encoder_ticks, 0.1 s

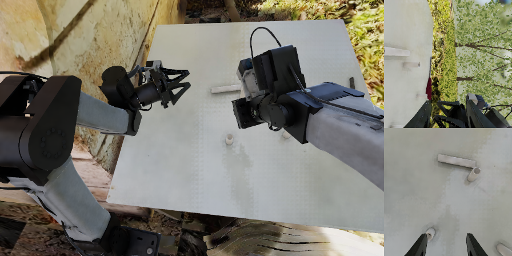R joints 26 90 63 -27 0 -1, 366 -51 126, 53 26 -81, 45 -89 0, 50. L joints 5 111 43 67 60 -90, 431 122 154, 57 -82 -1, 3 1 100, 45. Camera 58 3 553, 47 16 -87, 18 -98 -8
2343,3069,2760,1746,2045,2041,50,2106,3313,2537,2811,2735,1023,45

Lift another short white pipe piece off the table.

2381,3025,2662,1770,2057,2062,50,2106,3313,2537,2811,2735,1023,44
